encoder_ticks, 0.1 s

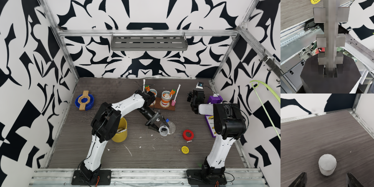R joints 1 112 57 23 20 10, 506 -352 79, 81 -33 -48, -36 -93 2, 54. L joints -42 122 99 -71 72 -43, 197 -77 171, -64 -70 -30, 43 -66 62, 48. Camera -151 59 883, 64 -1 -77, -1 -100 1
2058,3318,2700,2305,2274,2164,54,1571,3438,3175,1242,2872,1559,48

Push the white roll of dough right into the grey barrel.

2065,3325,2690,2346,2287,2178,54,1592,3495,3194,1110,2986,1418,5
